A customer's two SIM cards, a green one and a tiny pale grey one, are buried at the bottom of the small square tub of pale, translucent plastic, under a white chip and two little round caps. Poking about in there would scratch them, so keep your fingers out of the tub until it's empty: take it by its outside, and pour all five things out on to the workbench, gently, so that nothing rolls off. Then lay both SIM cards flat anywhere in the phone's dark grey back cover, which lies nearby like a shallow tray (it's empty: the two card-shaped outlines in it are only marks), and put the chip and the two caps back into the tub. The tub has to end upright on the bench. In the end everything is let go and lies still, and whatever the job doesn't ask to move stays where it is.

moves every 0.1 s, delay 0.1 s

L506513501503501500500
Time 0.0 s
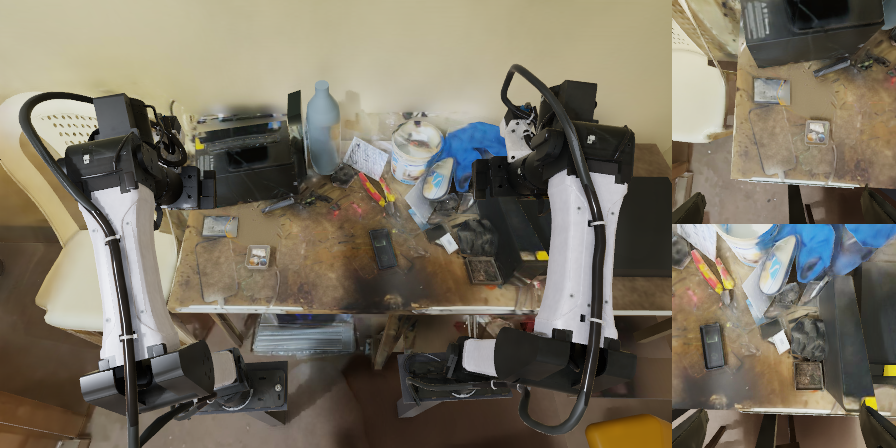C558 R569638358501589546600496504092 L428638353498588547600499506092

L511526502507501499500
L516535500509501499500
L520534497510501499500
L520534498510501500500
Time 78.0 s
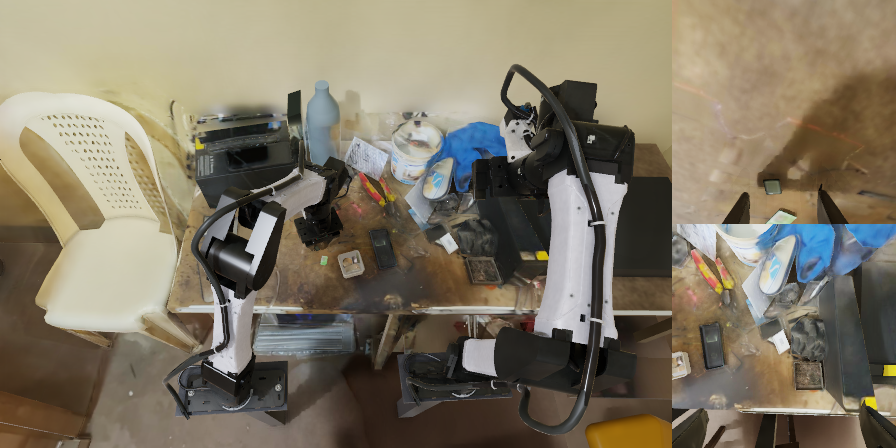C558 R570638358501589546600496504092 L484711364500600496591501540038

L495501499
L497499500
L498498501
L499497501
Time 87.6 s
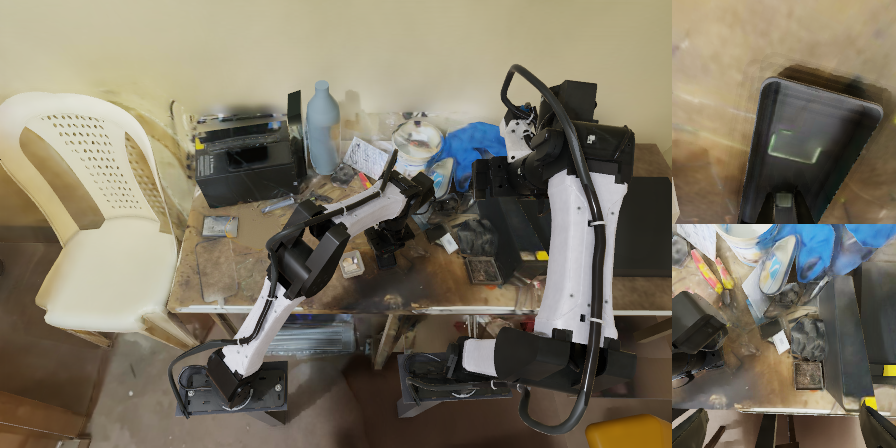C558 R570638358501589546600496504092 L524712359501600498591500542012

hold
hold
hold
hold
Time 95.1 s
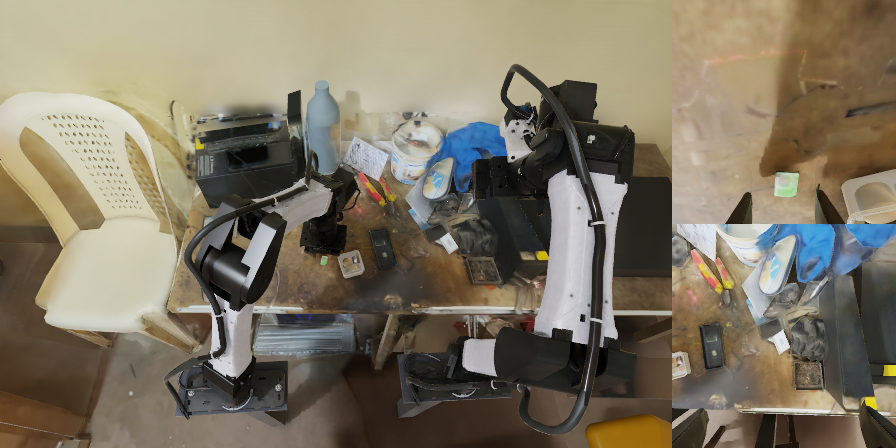C558 R570638358501589546600496504092 L487710357499600494600501492035

L500507499
L500507499
L500507499
L500507499
L501506499
L501503500
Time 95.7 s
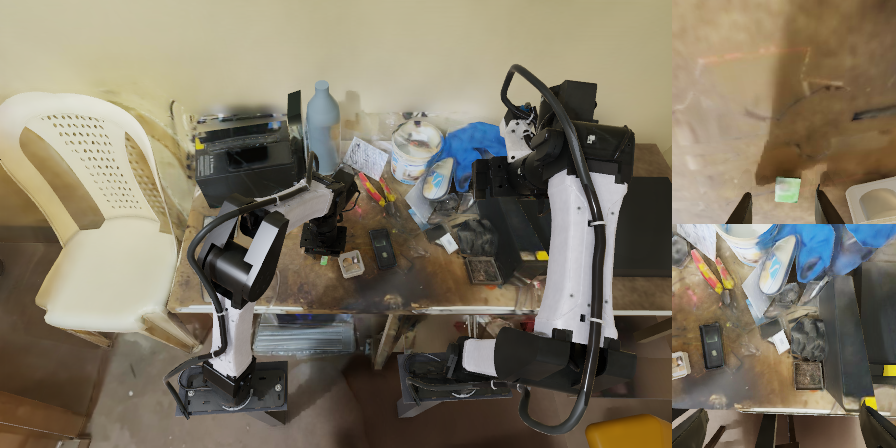C558 R570638358501589546600496504092 L487712356498600492600502492035

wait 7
L501499501
L501499501
L501499501
L501499501
L501499501
L501499501
L501499501
hold
hold
hold
L500503500
L500507500
L500507500500500500495
L499506498499500501495
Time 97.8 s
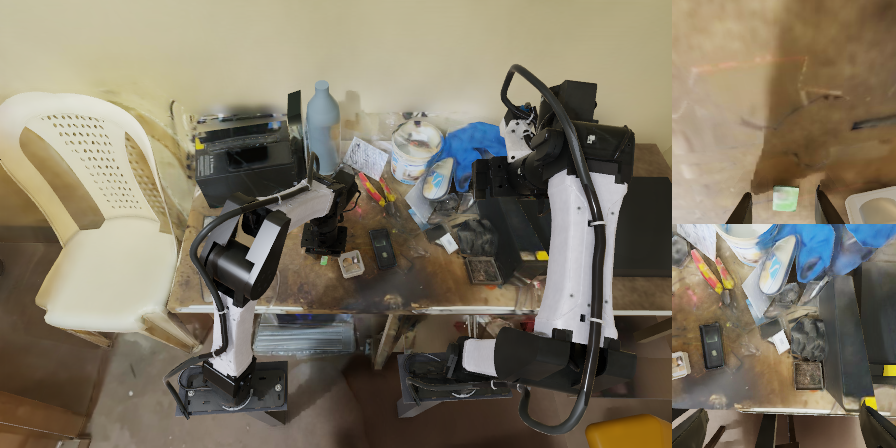C558 R570638358501589546600496504092 L487712358498600493600501492033

L498504496499500501494
L498504497499500501494
L498504496499500501494
L499504496499500501494
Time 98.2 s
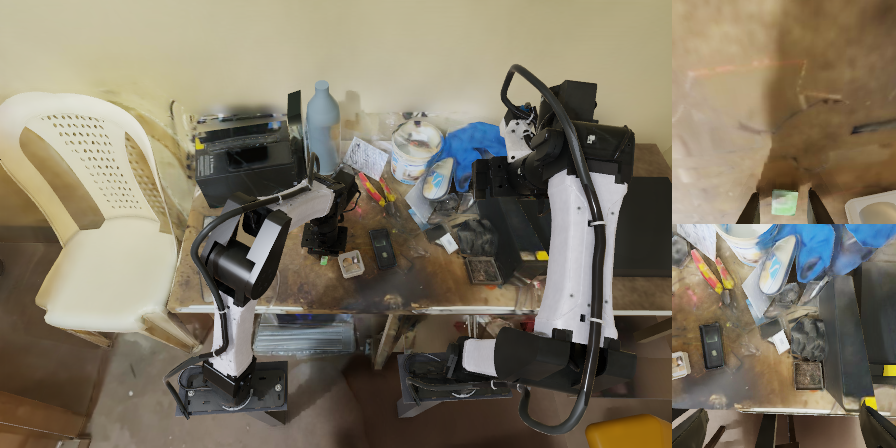C558 R570638358501589546600496504092 L487713358498600493600501492025

L499504496499500501494
L499504496499500500494
L499504496499500501494
L498504496499500501494
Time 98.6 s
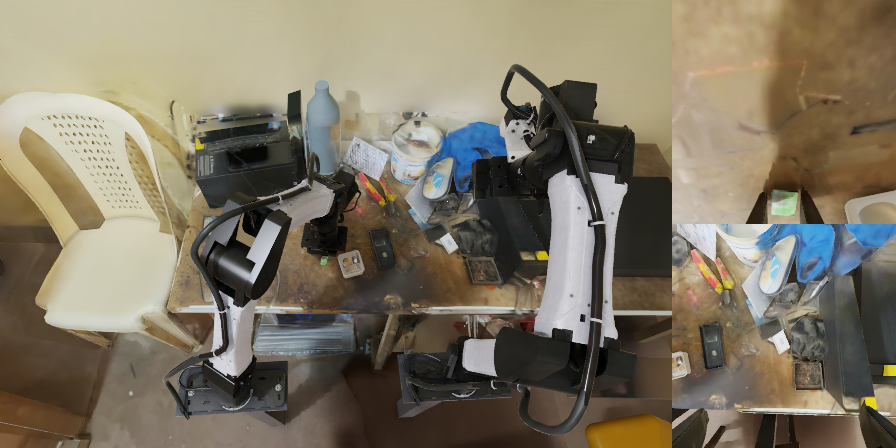C558 R570638358501589546600496504092 L487713358498600493600501492016

L498504496499500501494
L498504496499500501495
L498504496499500501495
L498504496499500501495
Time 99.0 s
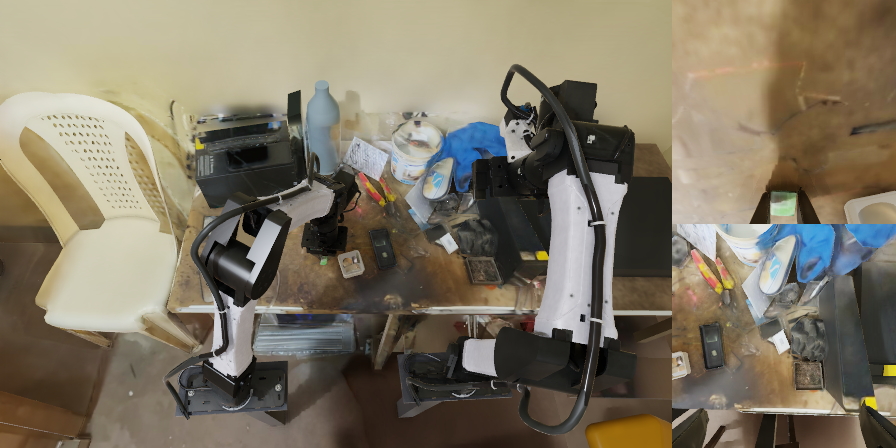C558 R570638358501589546600496504092 L487713358498600493600501492014

L500487499499500500507
L502471502
L507451506501499499500
L513439512505498498500
L525452514505498497500
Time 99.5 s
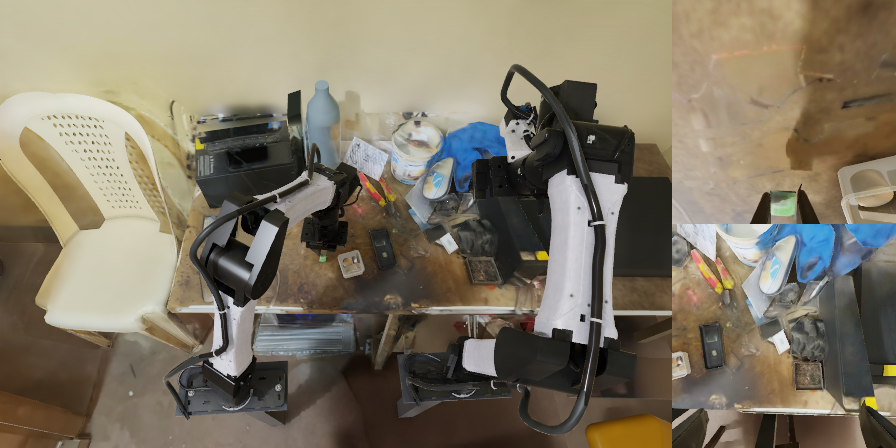C558 R570638358501589546600496504092 L487703358496599489600503493014

L536468516506497497500
L541483514504497498500
L541498510500496500500
L540502510500495500500
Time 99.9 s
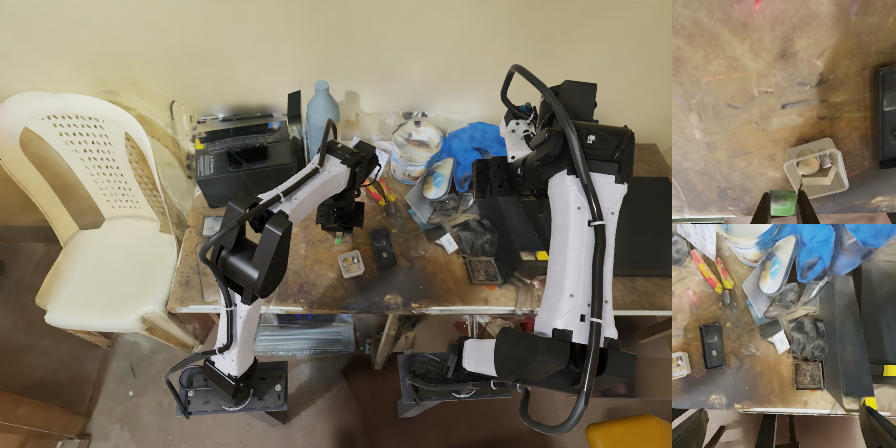C558 R570638358501589546600496504092 L499695363499600495600501494014

L540501511501495499500
L542499510501495499500
L543500511501495499500
L541502510501496499500
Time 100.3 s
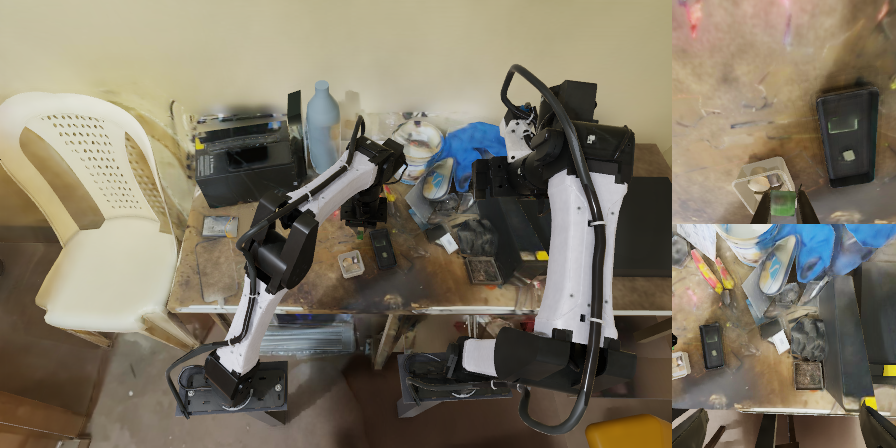C558 R570638358501589546600496504092 L513697368499600496600501497014

L533512507501496499500
L525518505501496499500
L516515502500496499500
L511514501501497499500
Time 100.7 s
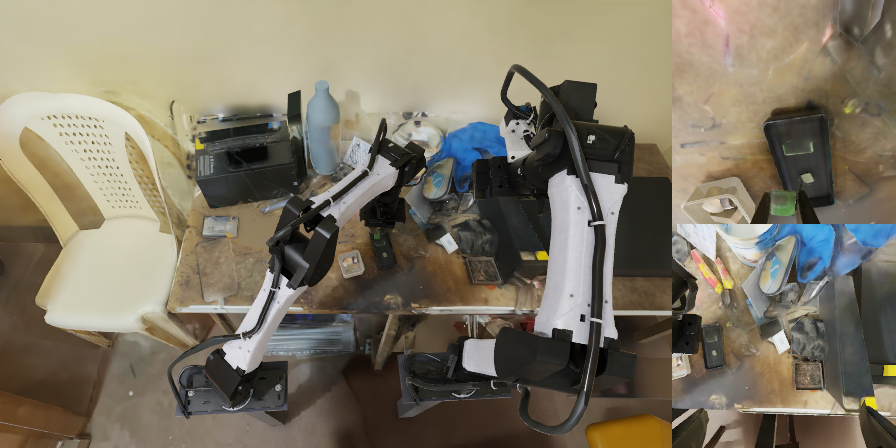C558 R570638358501589546600496504092 L520703369498600495600502500014

L508513501502498498500
L505514497
L501509493499499501507
L502504494
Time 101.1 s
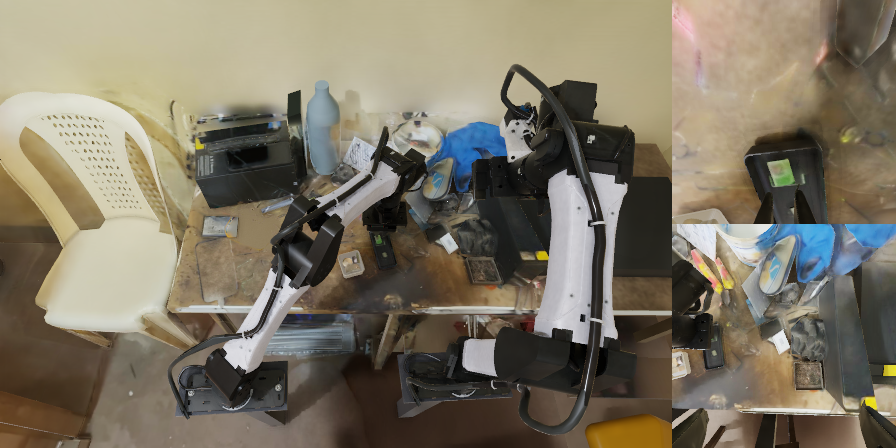C558 R570638358501589546600496504092 L522708371500600497600500501010

L504504495
L500500500500500500507
L500500500
hold
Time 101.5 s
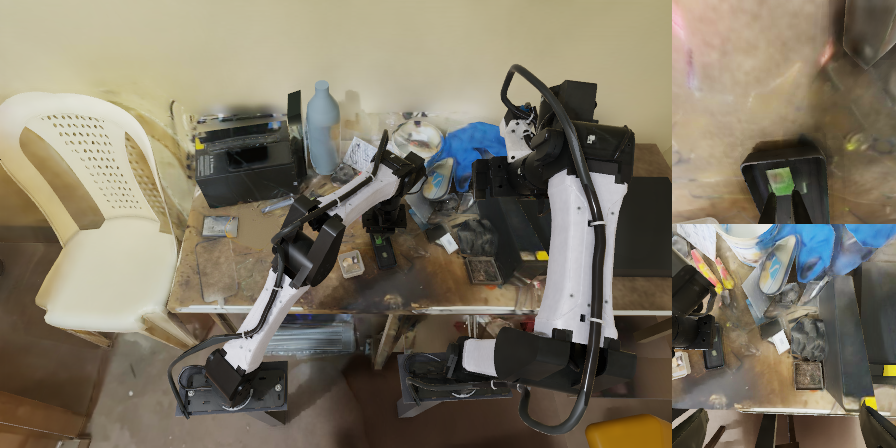C558 R570638358501589546600496504092 L522709371500600497600500502006

L502499499500500500507
L502499499
L502499499
L501499499500500500507
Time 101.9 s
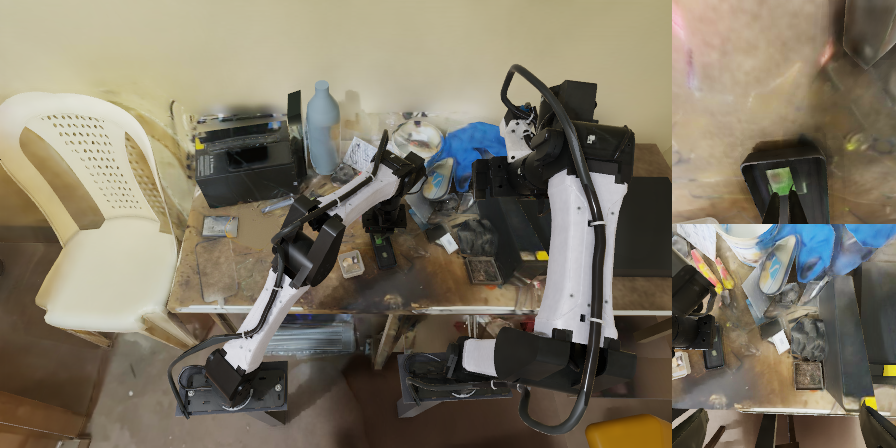C558 R570638358501589546600496504092 L522709371500600497600500502004

hold
hold
L501499499500500500507
hold
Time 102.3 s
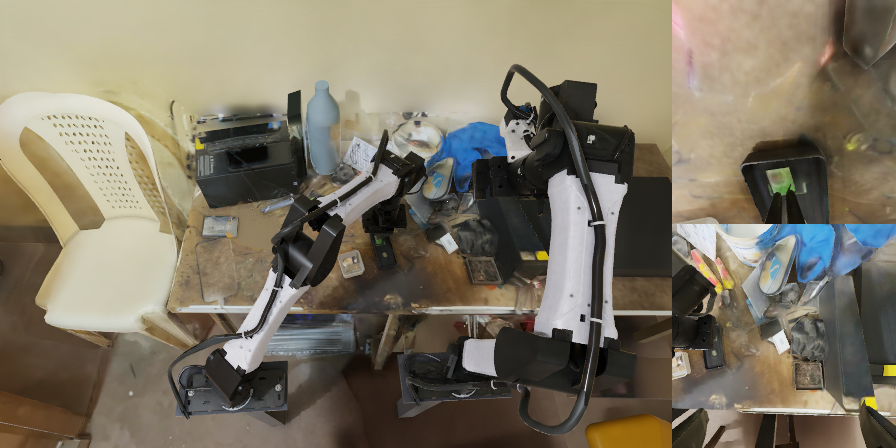C558 R570638358501589546600496504092 L522709371500600497600500502000

hold
hold
L502486502500500500515
L504473504500500500515
L505459506501500499520
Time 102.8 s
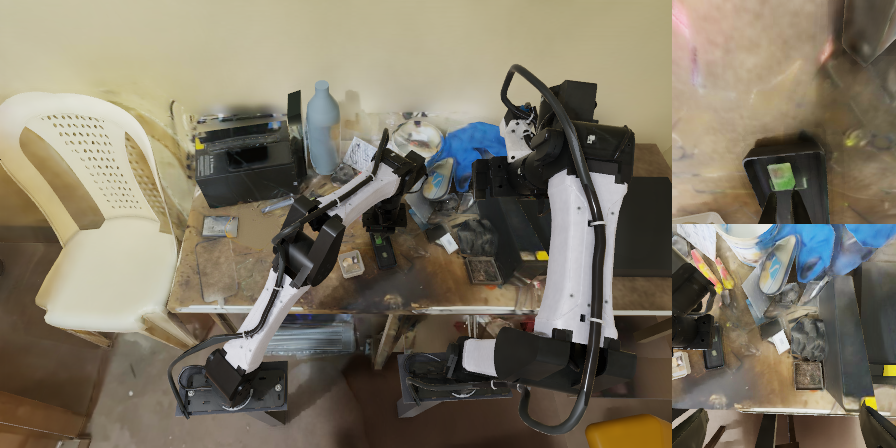C558 R570638358501589546600496504092 L522707371499600496600501502011

L504454505502500498513
L502455503505500496519
L503472502505500496513
L500487500502500498506
